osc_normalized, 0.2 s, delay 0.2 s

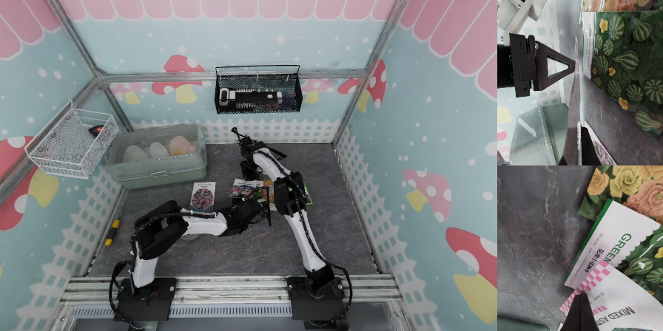R 471 -56 40, 9 19 -98, -96 -26 -13, 0. L 346 -29 82, 90 1 -44, -44 0 -90, 4. Camera -119 -58 889, 62 -1 -78, -1 -100 0

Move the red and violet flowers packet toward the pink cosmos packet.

[0.028, -0.148, 0.044, -0.004, 0.004, 0.002, 1.00, 0.002, 0.006, 0.006, 0.000, 0.000, 0.000, 1.00]
